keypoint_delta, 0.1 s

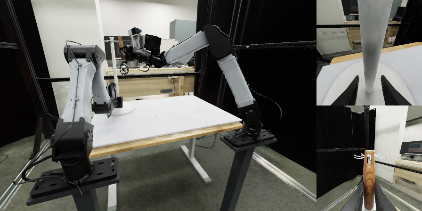R -190 -21 761, -84 -22 49, 51 0 86, 24. L -259 279 803, 3 19 98, 100 -1 -2, 50. Camera 341, 0 36 93, 100 0 0

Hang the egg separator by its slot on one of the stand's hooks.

R500500501511499519487501478 L500500500495501500504500500
